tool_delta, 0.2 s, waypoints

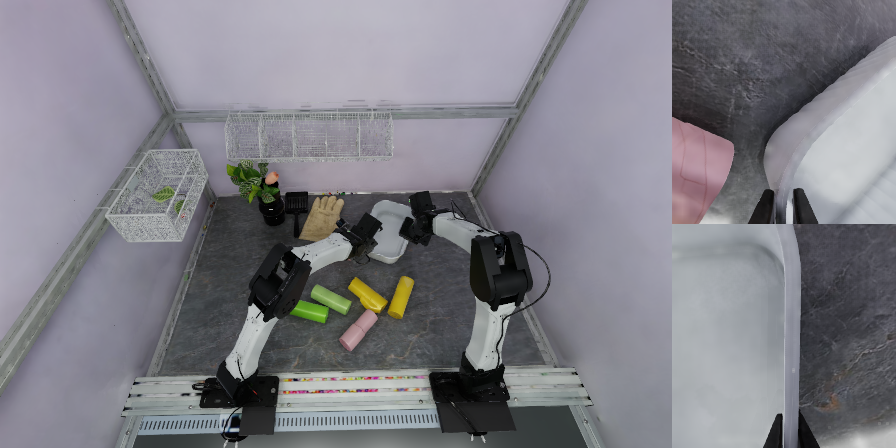R 264 805 594, -4 90 43, 89 23 -39, 5. L 97 811 549, 23 82 52, 74 -49 45, 10. Camera 870, 0 78 63, 100 0 0

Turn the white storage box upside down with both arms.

R468532484478510540495 L513515508485481540490
